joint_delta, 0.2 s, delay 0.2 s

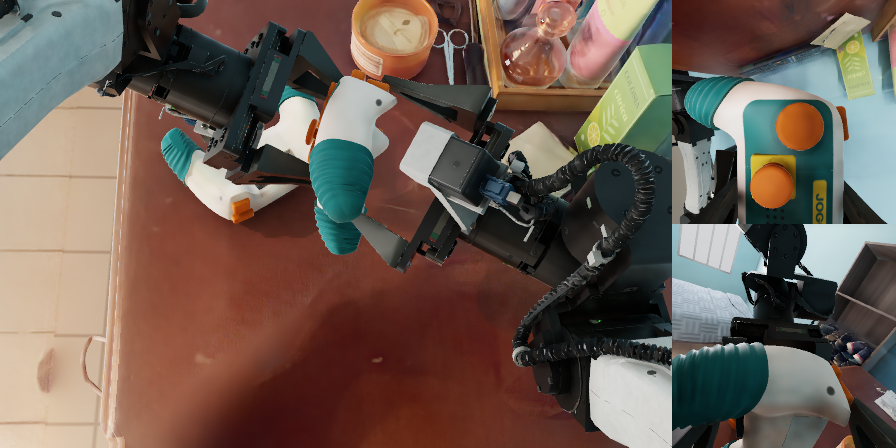R joints 5 74 21 54 -54 -24, 305 -69 217, 52 85 2, 77 -48 42, 90. L joints -20 113 90 -53 66 -90, 327 -54 184, -23 -89 -39, 91 -33 24, 63. Camera 3 0 703, 44 -8 -89, -4 -100 7

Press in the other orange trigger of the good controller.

R506500517489514488501 L500500500500501500485
